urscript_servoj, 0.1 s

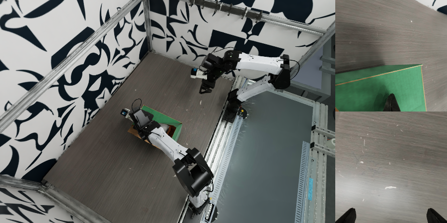R joints 9 59 54 -64 0 -2, 218 -268 160, 34 6 -94, 18 -98 0, 84. L joints -24 104 78 -20 16 -33, 435 63 150, 50 -51 -70, -10 -84 54, 0. Camera 127 384 944, 22 -45 -87, -90 -44 0
servoj([0.1511, 1.0384, 0.9428, -1.1245, -0.0057, -0.0265]) # right
rq_move(23) # right
servoj([-0.4235, 1.8199, 1.3659, -0.3533, 0.2728, -0.5681]) # left
rq_move(255) # left

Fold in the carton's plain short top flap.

servoj([-0.4385, 1.7959, 1.3379, -0.3547, 0.2813, -0.5732]) # left
